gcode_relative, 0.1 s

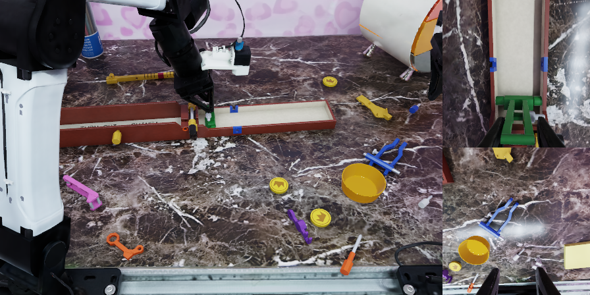R 259 -314 165, 9 2 -100, -12 -99 -3, 34. L 367 81 70, 2 -33 -94, -100 -8 0, 33. Camera -219 45 540, 70 1 -72, 0 -100 -2

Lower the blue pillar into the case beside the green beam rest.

T1 G91 G1 X2.3 Y1.5 Z-7.8 A0.5 B1.8 C-2.5 S38.4
T2 G91 G1 X-0.4 Y1.1 Z5.3 A0.0 B0.0 C0.0 S33.1
